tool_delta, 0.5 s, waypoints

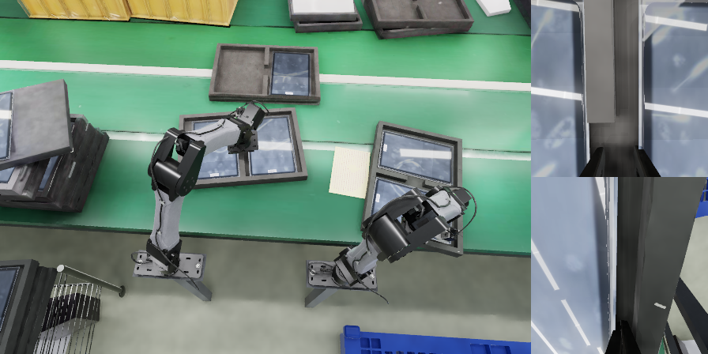R 446 935 309, -1 100 5, -27 5 -96, 0. L -67 934 629, -2 91 42, 100 -1 8, 26. Camera 963, 1 88 47, 100 -1 0

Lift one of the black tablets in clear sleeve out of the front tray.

L505490500500503499549
